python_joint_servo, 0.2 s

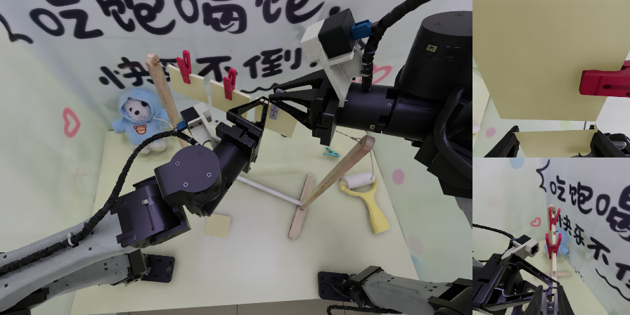R joints 34 86 115 -49 -34 -12, 274 -15 486, 33 90 -29, 94 -35 0, 15. L joints -60 72 69 1 -32 -91, 280 7 420, 88 -47 -3, 2 -2 100, 68. Camera 46 29 754, 41 4 -91, 9 -100 0
right.servo_j([0.586, 1.510, 2.005, -0.852, -0.599, -0.209])
right.gripper.move(0.015)
left.servo_j([-1.042, 1.260, 1.208, 0.011, -0.554, -1.583])
left.gripper.move(0.068)

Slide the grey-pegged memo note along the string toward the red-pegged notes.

right.servo_j([0.588, 1.524, 2.021, -0.861, -0.599, -0.200])
right.gripper.move(0.008)
left.servo_j([-1.038, 1.244, 1.184, 0.033, -0.561, -1.575])
left.gripper.move(0.058)
